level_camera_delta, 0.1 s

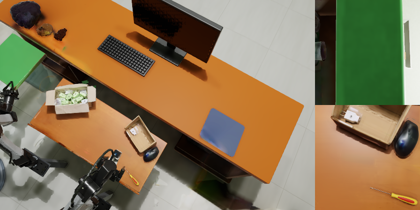R -211 1222 32, 25 86 44, 86 1 -50, 93. L -923 1424 529, 6 4 100, 3 -100 4, 35. Camera 1540, 0 96 26, 100 0 0

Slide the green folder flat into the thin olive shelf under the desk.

R500500500 L507504515496499499465
